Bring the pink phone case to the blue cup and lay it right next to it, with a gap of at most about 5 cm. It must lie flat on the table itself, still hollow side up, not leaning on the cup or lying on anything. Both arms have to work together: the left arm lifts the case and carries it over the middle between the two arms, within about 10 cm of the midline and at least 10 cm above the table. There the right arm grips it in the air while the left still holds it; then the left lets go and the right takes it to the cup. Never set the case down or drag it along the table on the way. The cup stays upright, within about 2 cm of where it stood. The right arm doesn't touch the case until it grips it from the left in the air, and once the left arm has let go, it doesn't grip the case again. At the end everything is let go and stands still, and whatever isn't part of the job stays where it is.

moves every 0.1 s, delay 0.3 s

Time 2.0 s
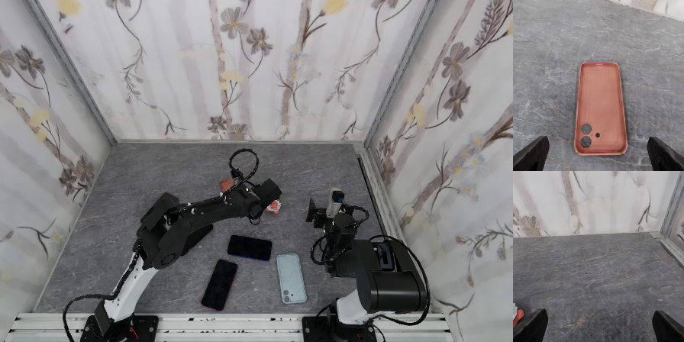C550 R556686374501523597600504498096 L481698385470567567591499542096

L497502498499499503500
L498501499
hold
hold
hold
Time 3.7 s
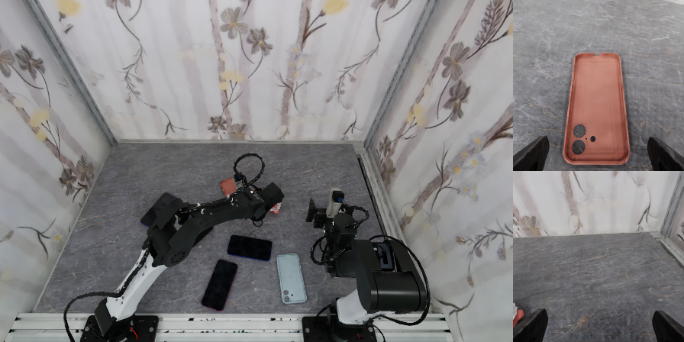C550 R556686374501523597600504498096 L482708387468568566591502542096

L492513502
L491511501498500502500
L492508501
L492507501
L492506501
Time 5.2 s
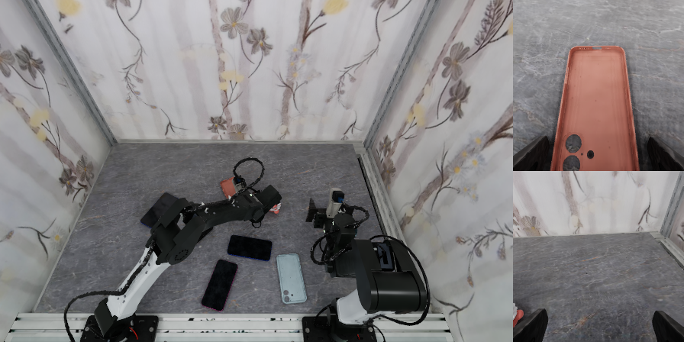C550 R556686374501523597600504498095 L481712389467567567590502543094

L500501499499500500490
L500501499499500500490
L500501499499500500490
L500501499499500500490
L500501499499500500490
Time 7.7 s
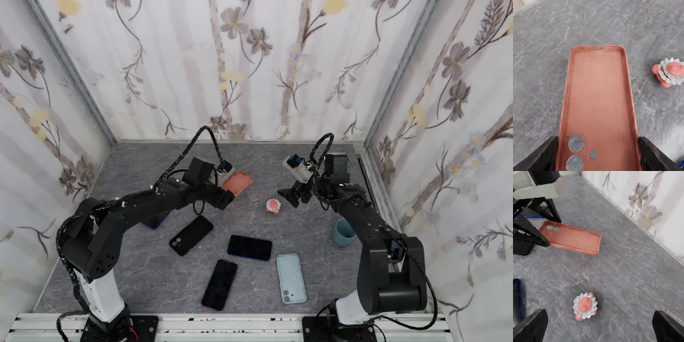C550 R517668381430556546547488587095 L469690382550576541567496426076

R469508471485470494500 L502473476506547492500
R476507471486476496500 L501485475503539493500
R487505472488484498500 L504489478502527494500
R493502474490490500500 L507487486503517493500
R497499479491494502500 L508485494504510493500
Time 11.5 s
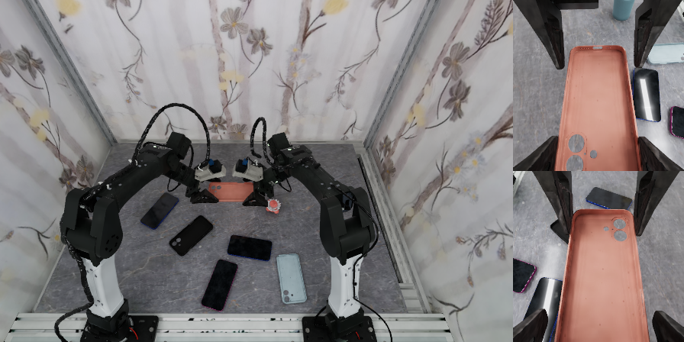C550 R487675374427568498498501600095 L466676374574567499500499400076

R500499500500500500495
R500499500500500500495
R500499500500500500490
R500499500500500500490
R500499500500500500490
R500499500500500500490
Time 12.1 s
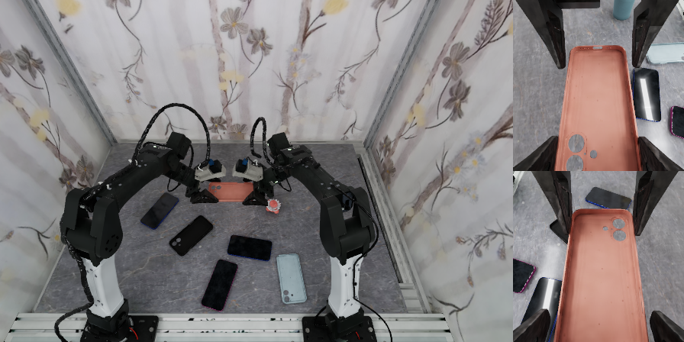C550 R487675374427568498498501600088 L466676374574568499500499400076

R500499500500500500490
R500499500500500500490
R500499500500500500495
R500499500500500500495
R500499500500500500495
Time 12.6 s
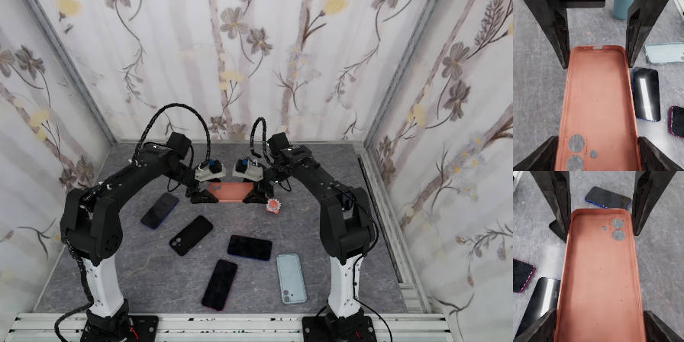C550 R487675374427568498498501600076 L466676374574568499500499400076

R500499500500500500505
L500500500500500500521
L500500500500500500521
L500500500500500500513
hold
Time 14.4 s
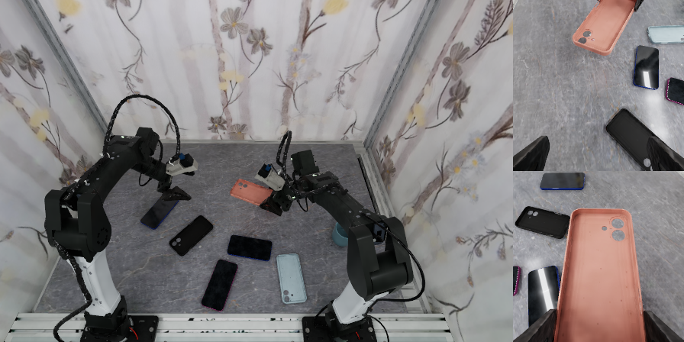C550 R508677369440572536553502585076 L444672376571570502503500400095

R555499484503561500500 L505496494498502496500
R556499481505561499500 L504496495499501496500
R559499479506562498500 L503497497
R557501479507560498500 L501498498
R556502479508558497500 L501500498
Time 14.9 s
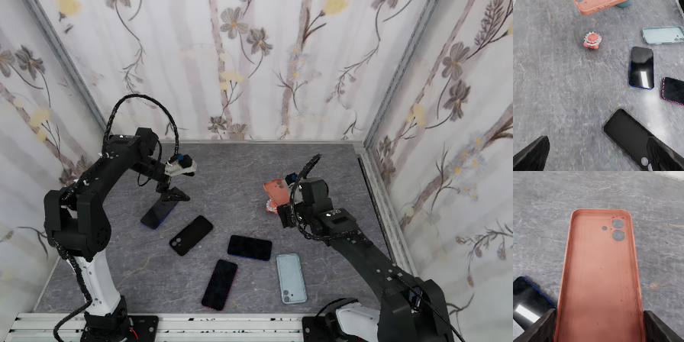C550 R526678361479574564595500531076 L445671375573568500501500400095

R548504482508551498500
R540506483508544499500
R531509488507535499500 L499501498
R522510492506528498500
R514507497506519497500
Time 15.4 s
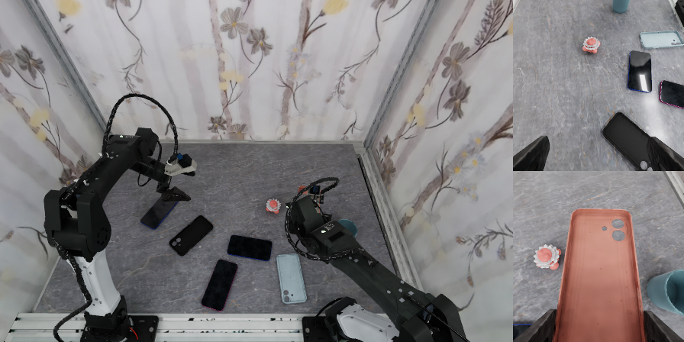C550 R539679353521572566596497472076 L445671375574567500500499400095

R509504500505512497500
R506498502506507497500
R505495503505504497500
R505494503505503497500
R506494503505502497500
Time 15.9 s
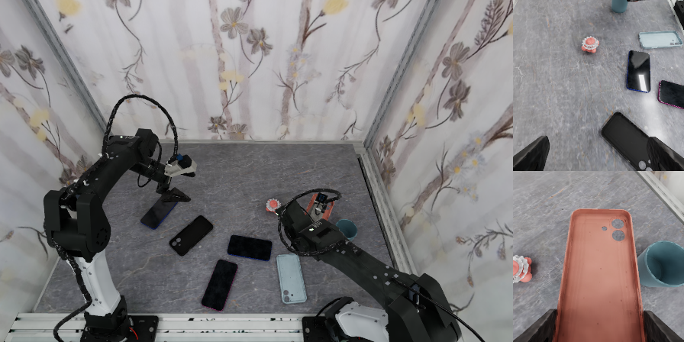C550 R542684351534572560588497453076 L445671374574567500500499400095

R506494503505502497500
R506494503505502497500
R506494503505502497500
R505494503505502497500
R504495502504502498500
R503497501
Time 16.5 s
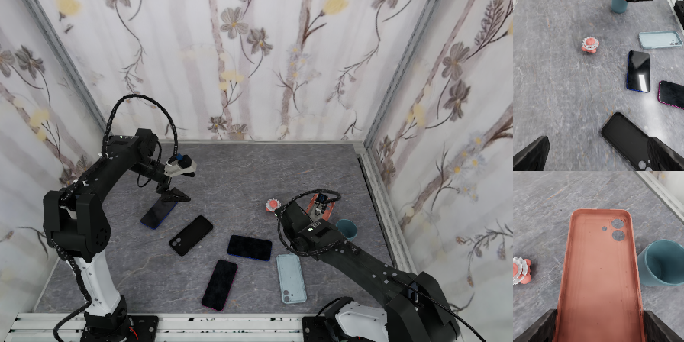C550 R542684351535571560588497452076 L445671374574567500500499400095

hold
hold
hold
R499501499
hold
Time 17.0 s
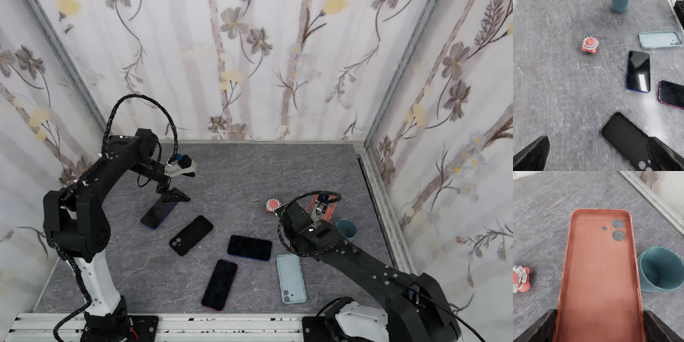C550 R543683352538568563587497450076 L445671374574567500500499400095

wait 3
R497508505502499502500
R494515510506498504500
R493530511506498504500
R493538512506499504500
R493545511504499503500
R494547510504499503500
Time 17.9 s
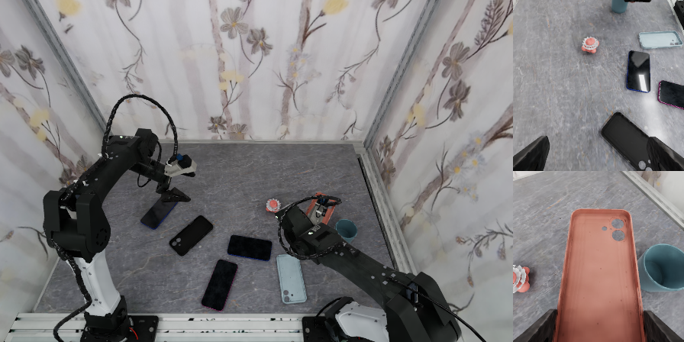C550 R543688352536567565587500451076 L445671374574567500500499400095

R496540508503499502500
R496533507502499502500
R497521506502499501500
R498516504500499500500
R499510502
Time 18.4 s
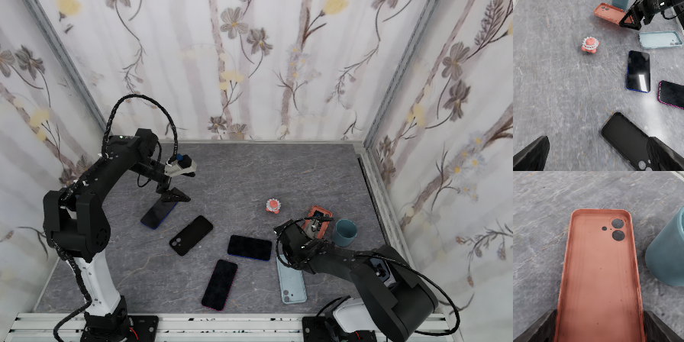C550 R544708351537568563587498451076 L445671374574567500500499400095

R501507500498499499500
R501505500
R501504500
R501504500
R501504500
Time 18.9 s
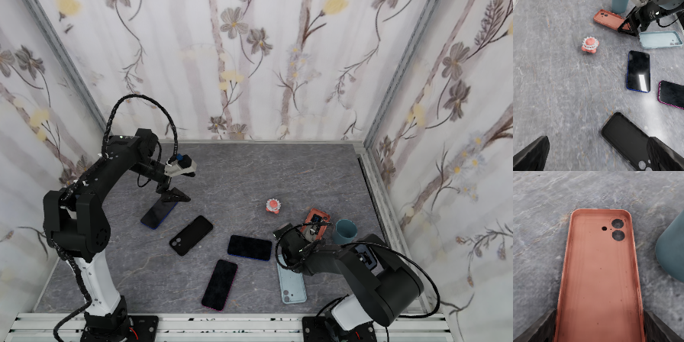C550 R543711351537567564587499451076 L445671374574567500500499400095

R501504500
R501504500
R500503500
hold
hold
hold
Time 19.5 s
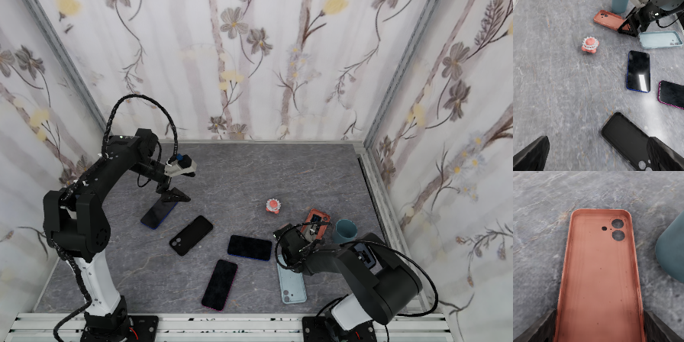C550 R544711351537568563587497451076 L445671374574567500500499400095

hold
R499501500499500501519
R500501500499500501519
R499501500499500501513
R498501499
R498501499
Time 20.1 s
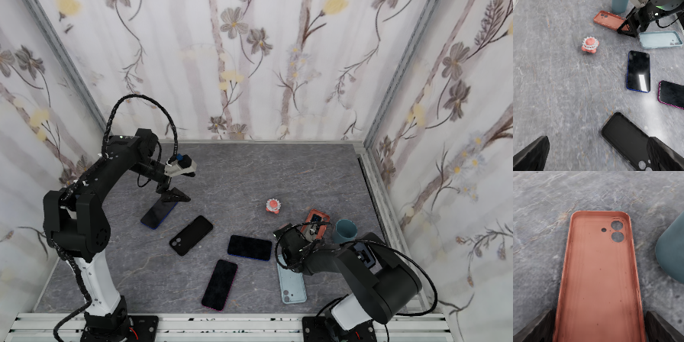C550 R544712351538568563587497451094 L445671374574567500500499400095

R498501499
R498490498
R497479498
R495459492
R493442488
R492444481
R497456475499502497500
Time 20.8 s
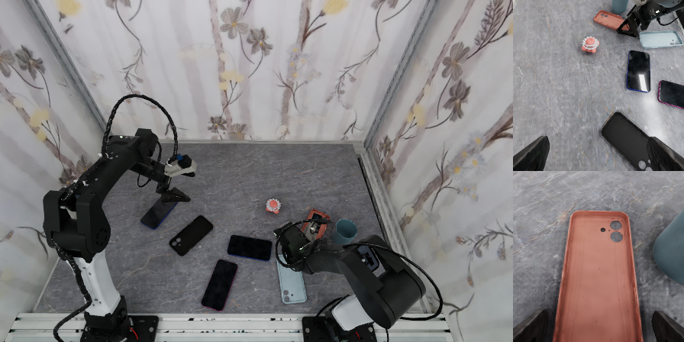C550 R543707351537569562588497452094 L445671374574567500500499400095

R506478477498504494500
R512489484499505494500
R513492493501505495500
R509490499503504497500
R506489502505504498500
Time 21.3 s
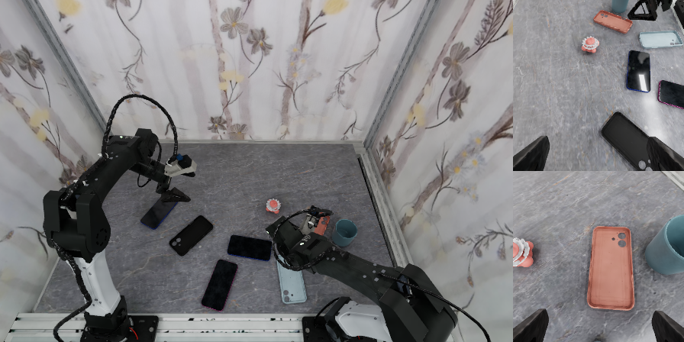C550 R538693345533571562589498454094 L445671374574567500500499400095

R505488503506503498500
R503489504506503499500
R502492503504502499500
R500495502
hold
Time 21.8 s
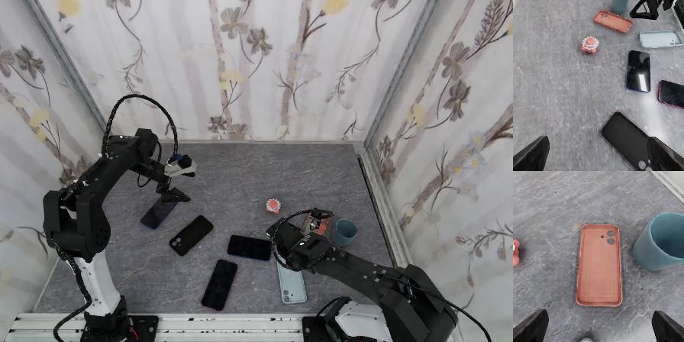C550 R540692345537569562587496452094 L445671374574567500500499400095

hold
hold
hold
hold
hold
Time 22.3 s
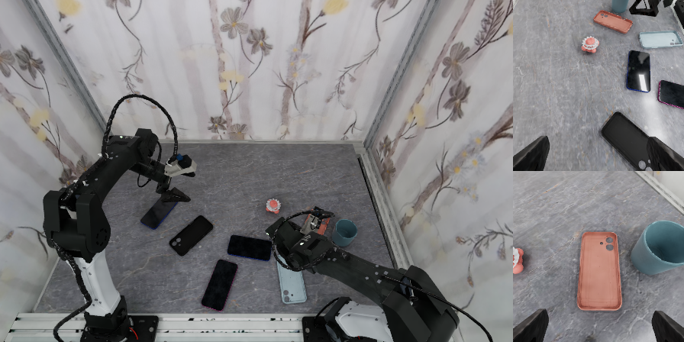C550 R540690345538568563587497450094 L445671374574567500500499400095

hold
hold
hold
hold
hold
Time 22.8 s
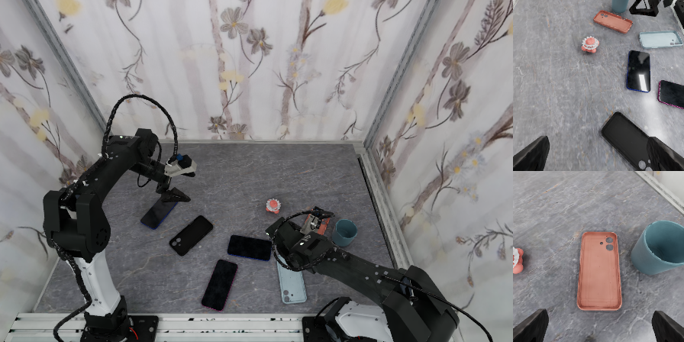C550 R540690345538568563587497451094 L445671374574567500500499400095

hold
hold
hold
hold
hold
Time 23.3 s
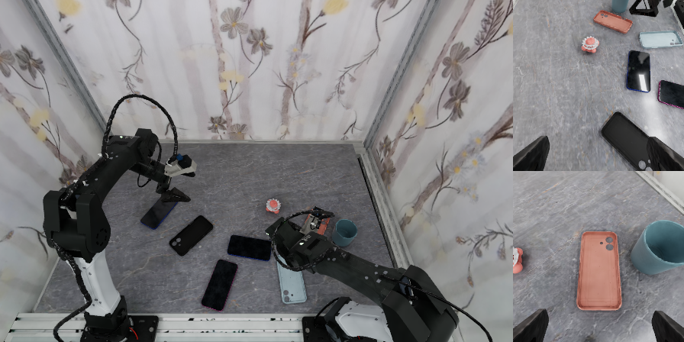C550 R540691345538568563587497451094 L445671374574567500500499400095

done
